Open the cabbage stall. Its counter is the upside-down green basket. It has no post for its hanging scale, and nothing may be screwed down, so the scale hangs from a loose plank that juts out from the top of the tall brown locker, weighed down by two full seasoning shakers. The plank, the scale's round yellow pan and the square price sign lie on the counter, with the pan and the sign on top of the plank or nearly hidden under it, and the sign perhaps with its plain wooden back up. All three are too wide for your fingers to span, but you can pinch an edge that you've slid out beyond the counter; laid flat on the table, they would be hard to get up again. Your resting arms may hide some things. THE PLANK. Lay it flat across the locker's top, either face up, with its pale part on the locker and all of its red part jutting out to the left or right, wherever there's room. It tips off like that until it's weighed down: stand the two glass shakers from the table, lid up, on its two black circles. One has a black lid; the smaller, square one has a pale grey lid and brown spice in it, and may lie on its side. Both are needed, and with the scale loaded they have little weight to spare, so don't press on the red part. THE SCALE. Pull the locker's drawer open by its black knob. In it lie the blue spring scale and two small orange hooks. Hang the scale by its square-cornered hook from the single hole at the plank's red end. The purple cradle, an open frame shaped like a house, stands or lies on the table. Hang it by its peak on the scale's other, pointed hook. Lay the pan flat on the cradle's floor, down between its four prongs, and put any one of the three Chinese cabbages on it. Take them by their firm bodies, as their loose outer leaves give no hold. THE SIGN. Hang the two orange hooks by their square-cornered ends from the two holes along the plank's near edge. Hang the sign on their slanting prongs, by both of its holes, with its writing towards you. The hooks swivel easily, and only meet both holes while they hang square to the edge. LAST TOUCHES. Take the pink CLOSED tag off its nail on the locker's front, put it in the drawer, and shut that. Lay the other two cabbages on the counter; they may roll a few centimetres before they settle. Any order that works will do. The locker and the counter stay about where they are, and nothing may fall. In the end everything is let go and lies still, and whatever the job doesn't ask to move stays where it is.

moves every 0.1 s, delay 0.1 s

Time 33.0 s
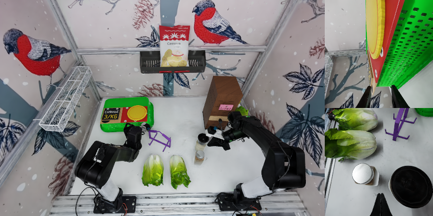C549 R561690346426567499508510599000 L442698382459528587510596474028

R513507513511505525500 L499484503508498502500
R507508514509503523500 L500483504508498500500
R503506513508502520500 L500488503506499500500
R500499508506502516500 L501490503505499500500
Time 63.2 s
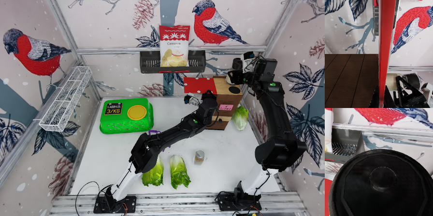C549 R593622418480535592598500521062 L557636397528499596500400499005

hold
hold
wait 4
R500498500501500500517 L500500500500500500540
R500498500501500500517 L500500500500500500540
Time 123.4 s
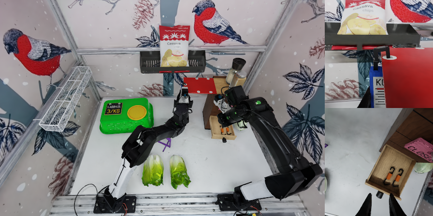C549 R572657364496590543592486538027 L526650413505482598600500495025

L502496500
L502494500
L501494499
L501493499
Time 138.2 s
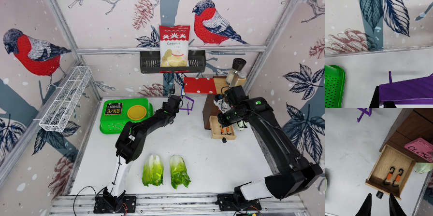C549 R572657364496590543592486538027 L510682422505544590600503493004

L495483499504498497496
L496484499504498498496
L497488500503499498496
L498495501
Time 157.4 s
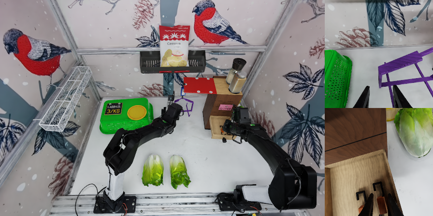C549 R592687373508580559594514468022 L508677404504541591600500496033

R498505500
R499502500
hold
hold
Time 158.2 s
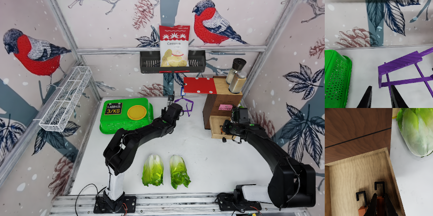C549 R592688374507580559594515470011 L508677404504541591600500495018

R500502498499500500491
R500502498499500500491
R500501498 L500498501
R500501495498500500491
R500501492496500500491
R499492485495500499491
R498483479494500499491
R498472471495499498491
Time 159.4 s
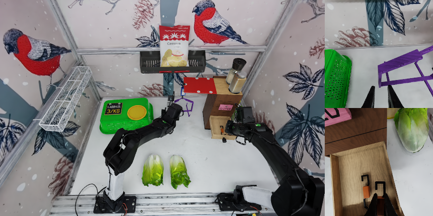C549 R589677362508583556597507477010 L508677404504541591600500495018

R493478479499483480491
R494480487500482479491
R494480489502482478491
R495479490503482479491 L500504498497501499500
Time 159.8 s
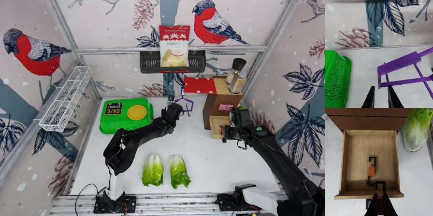C549 R586676357511583555599490495010 L508676404504541591600500495018

R494478490503482479491 L501508496494502498500
R495480490503483479491 L502508488488504493500
R494482490503482479491 L506506481483507488500
R495482490504482480491 L508500474480508484500
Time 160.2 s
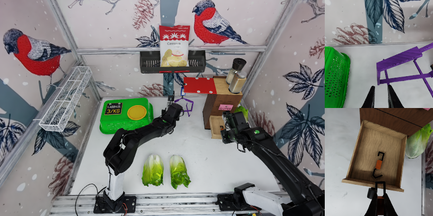C549 R581673354514580558594470519010 L510681401509550586600495492018

R495483489504482480491 L507489470478508481500
R495486488504482480491 L506479469478506479500
R495490487503482480491 L506475468478505479500
R496492487503483480491 L506479467476504480500
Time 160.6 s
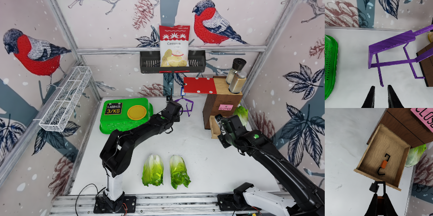C549 R576670350514576563581454537010 L513676394523563574597476491018

R496493487503483480491 L505485465475503481500
R495493488503482480491 L505488465473502482500
R495493488504482480491 L504488464473501482500
R495493489505482480491 L504485465473501482500
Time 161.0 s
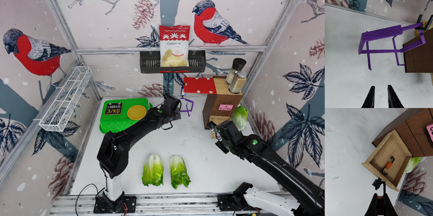C549 R572670346513573567561441552010 L515672387535573558591459497018

R494493490505483480491 L504485465472500483500
R494492492506483480491 L504486465472499484500
R493492494506483480491 L505488465471498484500
R493493496507484480491 L505494465470498486500
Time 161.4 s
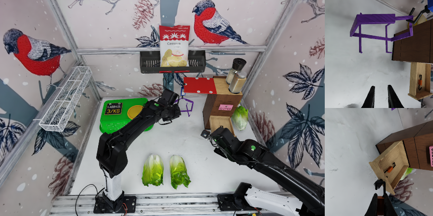C549 R567670343511569572537430561010 L517665381547577543583445510018

R492492498507484480491 L505499466468498487500
R490492500508485480491 L505501468467497488500
R487491502509485480491 L504500468467496489500
R485492505510486479491 L504499467467496489500
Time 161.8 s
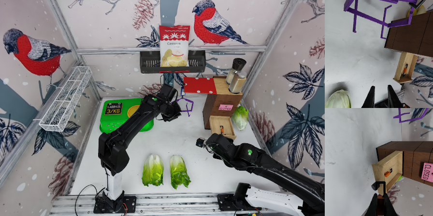C549 R562670341510564576510423563010 L519662375555580526575440527018

R484492507510486478491 L504496467467496489500
R483492509510488478491 L504495468467496489500
R482491510511488478491 L505495469467496490500
R480491511511489478491 L505495468466496490500
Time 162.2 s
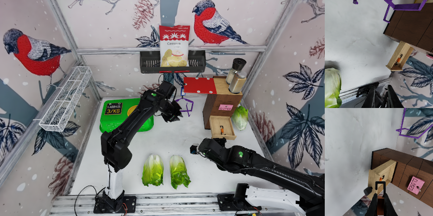C549 R556670343511557581482421558010 L521659370562578509567441546018

R480491512512490477492 L505495468466496491500
R479491513512492477492 L505494468465496491500
R478491513512492476492 L505492469465495491500
R478491513511493476492 L505491469465495492500
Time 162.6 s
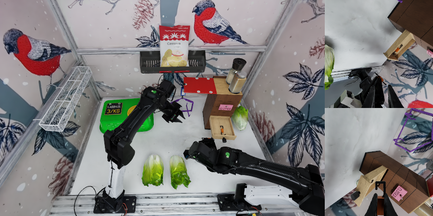C549 R549672345513550586459424551010 L523657365568573494561449561018

R477489513512494476492 L504490470465495492500
R476488512512495477492 L505489472466496492500
R474486512512495478492 L505489473466496492500
R474484512511496480492 L509493475470498494500
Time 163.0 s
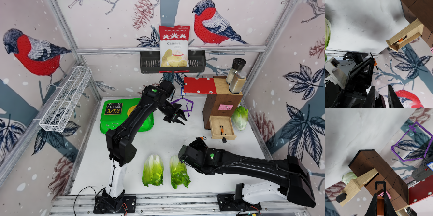C549 R541675348518541589436436542010 L525654359573565480554462575018

R476484511510498483492 L512496476475499495500
R481484509509499486492 L513498479480500496500
R489484506508500492492 L511501481484501497500
R495484504507500496492 L511505481487502498500
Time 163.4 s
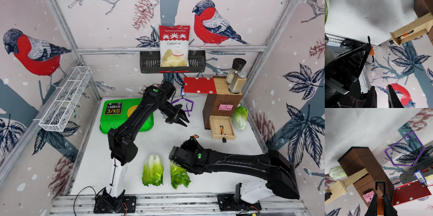C549 R535675351521534592425446537010 L528653356576559472552472581018

R498483502506501499492 L509508483489502498500
R498485502505501500492 L508509485490502499500
R499485501505501500492 L507505486491502498500
R499485501505501500492 L507501486492502498500
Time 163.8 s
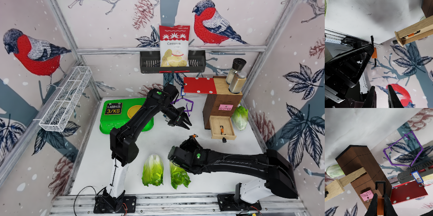C549 R535675351521533592424446536010 L530657354575559470552475581018

R499487501504501500492 L507503485492502498500
R500491501503501501492 L504502485492501499500
R501495500 L502501487492501499500
L500497488493501498500
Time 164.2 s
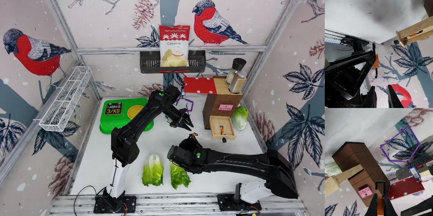C549 R534672351521530593425444535010 L532659353575558468553476581018

L499495489494501498500
L498495488494501498500
L498495488493501498500
L498494489494501499500
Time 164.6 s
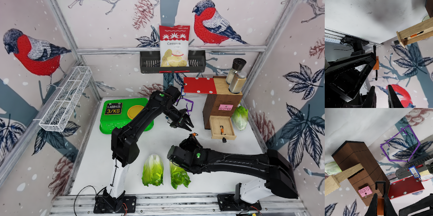C549 R534671351522530593424445535010 L532660353575557467553479582018

L498491491497501498500
L498492493
L499494495
L499497497
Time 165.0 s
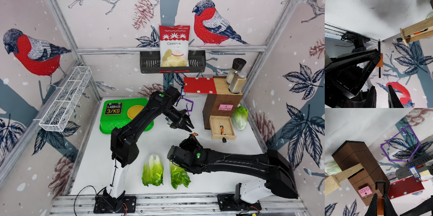C549 R534671351522530593424445535010 L532657351576555465553478582018

hold
L500503501
L500503501
L500503501
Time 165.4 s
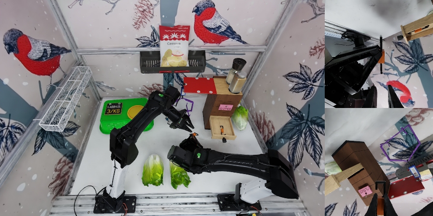C549 R535671351521530593425444535010 L532657350576555465553479582018

L500503501
L500503502
L500503501
L500503502
L501503501
L501502501
L500502501
L509505503502497499500
L517507504505494498500
L517504505505494498500
L516496503507495497500
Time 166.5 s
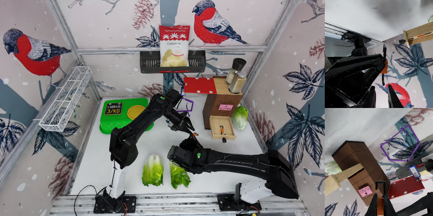C549 R535671351522530593424445535010 L535662350576555467551481584018

L513493500507496497500
L509497497505497498500
L507497498504498499500
L506498498
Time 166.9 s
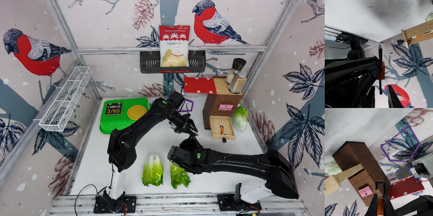C549 R534672351521530593424445535010 L538662349578555469550478584018

L506499498502499500500
L505501497
L505502496
L505502495500500501500
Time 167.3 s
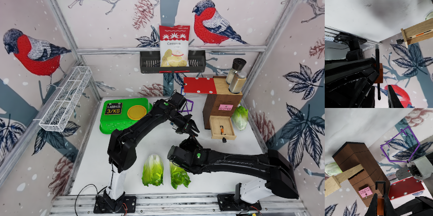C549 R534672351521531593425444535010 L540663348578554470549476584017

L503501495
L501501495
L501501496
L500501496
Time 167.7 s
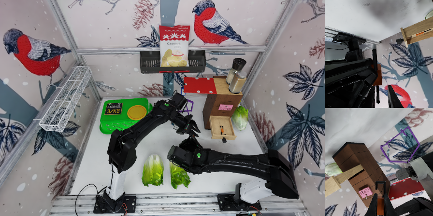C549 R534672351521531593425444535010 L541663348578554470549475583017

L500501496
L500501496
L500501497
L500501497
L500500497
L500501497
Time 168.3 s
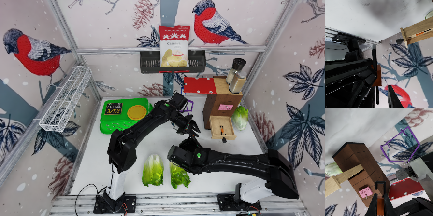C549 R534672351521531593425444535010 L541663348578555470549475584017

L500500497
L499500498
L499500498
L499500498
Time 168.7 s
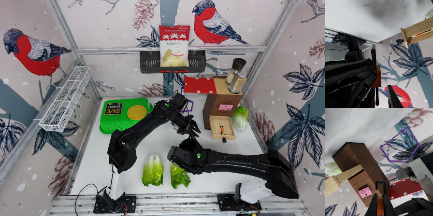C549 R534672351520531593424445535010 L541663348578555471549475584017

L499500498
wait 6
L499500499499500500482
L499500499499500500482
L501499502
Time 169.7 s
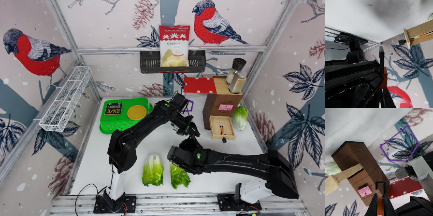C549 R534671351521530593424444534010 L541664347577556469550478584003

L501499503
L501499503
L501499503
L501499502
L501499502
L501499502
L501499502
L501499502
L500499502
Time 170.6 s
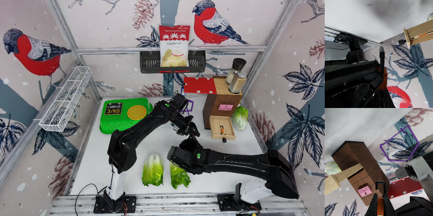C549 R534671351521529593424445534010 L541663347577556469549477584003

hold
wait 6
R501502499500501500514
R503503498499501500512
R506501490499502499509
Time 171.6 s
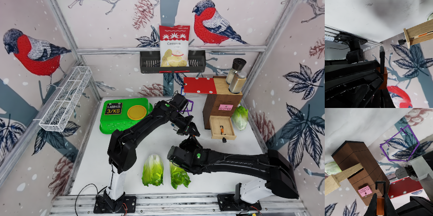C549 R534671351521530593425444535021 L541663347578555470549477584003

R508499483499503497500
R503494470498501498500
R498491461498500497500
R500496468498499496500
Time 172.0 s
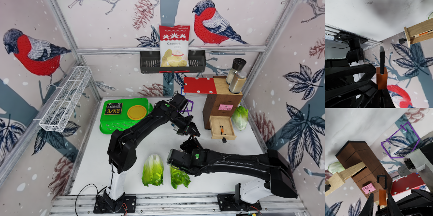C549 R534668345521530593429439536021 L541663346577555468550479584003

R508505471495499499500 L501501504504500501498
R515511472492498504500 L501501505507500501498
R523515476488501510500 L501501509514501501498
R530520479485503515500 L501499512520502501498
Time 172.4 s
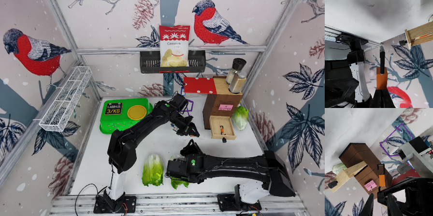C549 R535667338517533593434434536021 L540665347576557470550477584003

R536523486483508516500 L502496514526503501498
R536526489482509515500 L503491515530504501498
R532526490482511515500 L504486516533504500498
R530527489483511516500 L504483517534504500498
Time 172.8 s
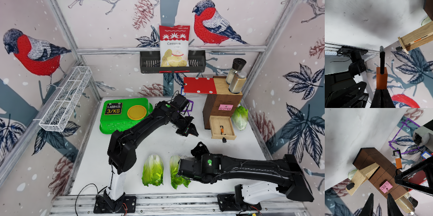C549 R546669337517546587453426548021 L540667349572566480554463575003

R528526488483511516500 L505481519534504500498
R528526488484512516500 L505482520534504501498
R527525488484512517500 L505484521534505501498
R526526488485512517500 L505483521534505501498
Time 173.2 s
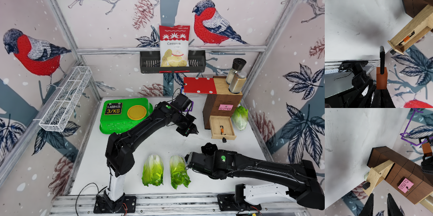C549 R557672336519558579480423561021 L540665353569572497560445558003

R525527487486513516500 L505481521535504501498
R523527487486513517500 L504480521535504502498
R521526488487514517500 L504482521534504503498
R521526489488514517500 L504484522534503504498
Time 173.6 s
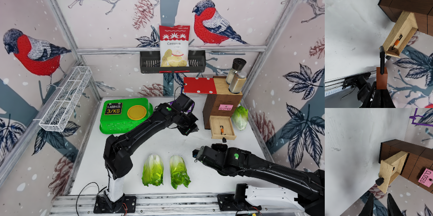C549 R566675336521565573502425567021 L541661355567573512565435540003

R517524490489515517500 L504485522533502505498
R515523490489515517500 L503485522534502505498
R511521492489515517500 L504481523534502505498
R510520493490515518500 L503479524534501505498
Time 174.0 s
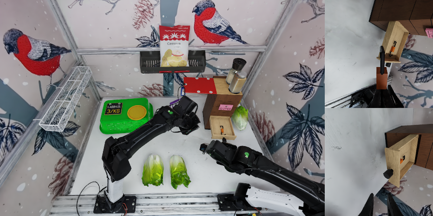C549 R574678336523572566529430566021 L541662358562573528571433519003

R507519495491515518500 L504476524535501505498
R505517497491515518500 L503477524534500505498
R501515499492515519500 L503476523534499505498
R499513501493515520500 L503474524534498506498
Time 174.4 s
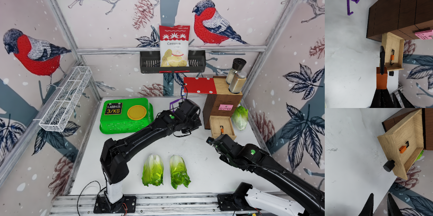C549 R581680337525577558556439557021 L541660362556568547578437498003

R496509504494514521500 L503473523534498506498
R494505506495514522500 L502471523534497506498
R491501510496514523500 L501471523534496507498
R488498512497513524500 L500469523533494507498
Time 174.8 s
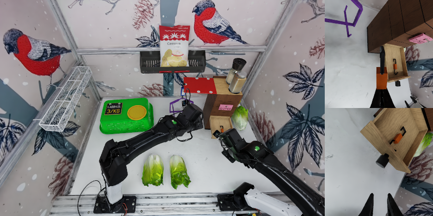C549 R585680340523581554574449545021 L542659365551561561583447483003

R486498514497513525500 L500468522533493508498
R485497515498512526500 L499469522532492508498
R484496517498511527500 L499471522531490509498
R483493518500511528500 L498473522530489510498
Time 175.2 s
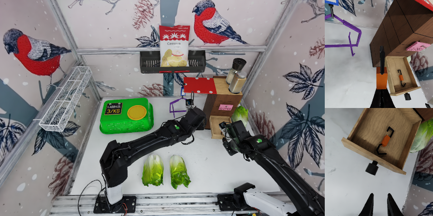C549 R586678345516585550591467527021 L542654370541546579590465474002

R482492520500510529500 L498475522528487511498
R480492520501509529500 L499482521527486512498
R481492521502508529500 L500489521524484514498
R481492521503508529500 L499492519522483515498
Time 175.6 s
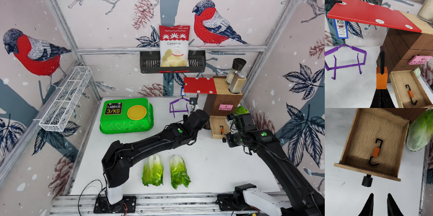C549 R587675351507586551598484512021 L541650373530532590595480475002

R483491522504507529500 L500493519520482514498
R484491522504507528500 L501489520518482513498
R485492522504505526500 L502486524515485507498
R485493520504503523500 L502485525511488503498
